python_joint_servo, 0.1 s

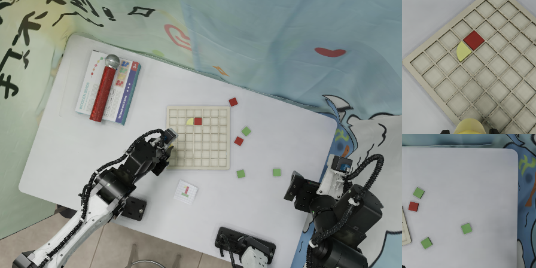R joints -12 76 97 -83 -7 -12, 277 -269 308, 48 2 -88, 4 -100 0, 94. L joints -22 54 33 -30 4 1, 241 117 115, 56 -31 -77, -44 -90 5, 29. Camera 272 18 1034, 4 1 -100, 31 -95 0
right.servo_j([-0.209, 1.328, 1.698, -1.446, -0.118, -0.215])
right.gripper.move(0.094)
left.servo_j([-0.388, 0.936, 0.577, -0.531, 0.075, 0.019])
left.gripper.move(0.029)

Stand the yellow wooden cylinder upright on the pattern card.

left.servo_j([-0.502, 0.833, 0.527, -0.600, 0.065, -0.003])
left.gripper.move(0.025)
